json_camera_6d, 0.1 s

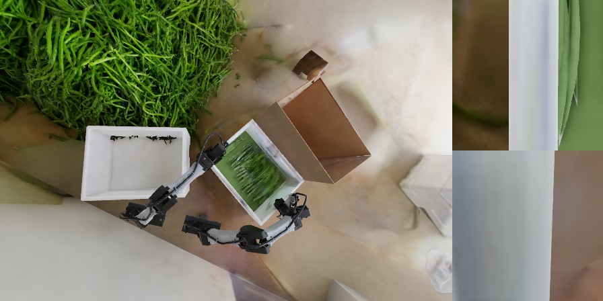R 336 334 1044, -2 -8 100, 65 76 7, 22. L -64 13 1014, 17 -18 97, 65 76 3, 22. Camera 1232, 13 -10 -99
{"right": {"position": [0.336, 0.334, 1.044], "rotation": [0.761, -0.648, -0.035, 0.648, 0.758, 0.074], "gripper": 0.022}, "left": {"position": [-0.064, 0.013, 1.014], "rotation": [0.740, -0.627, -0.244, 0.652, 0.758, 0.030], "gripper": 0.022}}

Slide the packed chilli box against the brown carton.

{"right": {"position": [0.345, 0.333, 1.022], "rotation": [0.778, -0.621, -0.093, 0.627, 0.777, 0.060], "gripper": 0.000}, "left": {"position": [-0.048, 0.003, 0.990], "rotation": [0.733, -0.603, -0.315, 0.641, 0.767, 0.025], "gripper": 0.000}}
